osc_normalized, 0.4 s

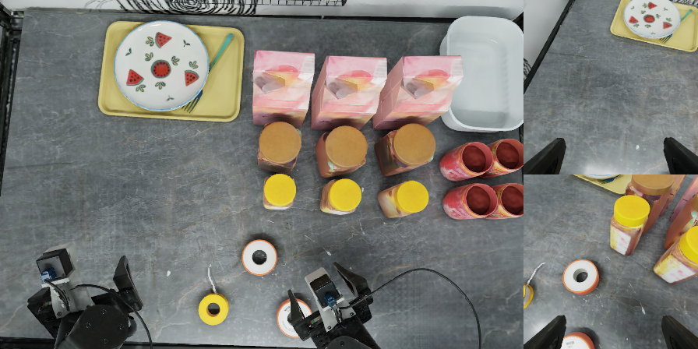R 202 -101 133, 65 40 -64, 53 -85 0, 89. L 221 250 216, 67 19 -72, 27 -96 0, 89. Camera 277 3 865, 15 -1 -99, 2 -100 1

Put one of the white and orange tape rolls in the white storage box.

[0.005, 0.175, -0.137, -0.014, 0.012, 0.139, -1.00, -0.011, 0.231, 0.112, -0.004, -0.068, -0.065, -1.00]
